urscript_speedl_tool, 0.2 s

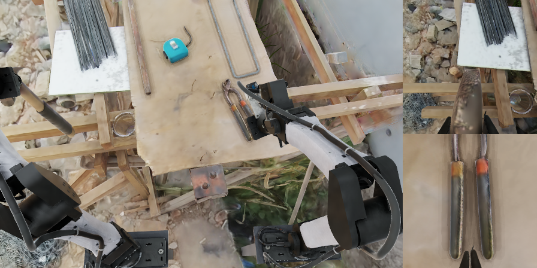R 150 805 371, -17 90 40, 92 0 40, 0. L -466 601 394, -11 77 63, 99 0 17, 27. Camera 872, -1 92 39, 100 1 0

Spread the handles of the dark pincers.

speedl(in_tool([0.010, 0.006, 0.073, -0.01, 0.05, 0.00]), a=5) # right
rq_move(255) # right
speedl(in_tool([-0.035, -0.002, 0.045, 0.00, 0.00, 0.00]), a=5) # left
rq_move(255) # left
